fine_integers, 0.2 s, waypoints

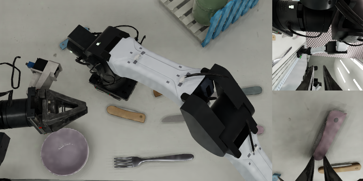R 282 59 14, -1 -1 -100, -44 -90 1, 20. L 185 115 193, 10 -99 -2, 9 -1 100, 21. Camera -2 -3 853, 32 1 -95, 1 -100 -1
28174,5939,1417,30534,-7010,-197,2002,18506,11500,19310,15818,1498,151,2068

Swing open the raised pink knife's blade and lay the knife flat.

28218,6004,6115,30548,-7048,-210,0,18563,11656,20160,15852,1051,862,1954
